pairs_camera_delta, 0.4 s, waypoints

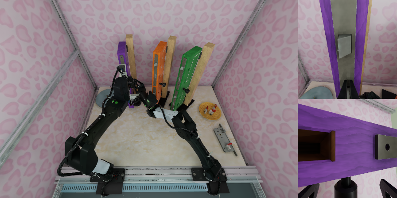R -95 -116 872, -52 -84 16, 3 -21 -98, 91. L -143 -147 740, -10 -76 64, 100 -7 7, 4. Camera 883, 0 -63 -78

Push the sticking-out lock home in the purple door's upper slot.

R: position x=-2 y=+9 z=+18 rotation rx=-3.8 ry=+0.7 rz=-0.5 grip=+1 | L: grip=-1
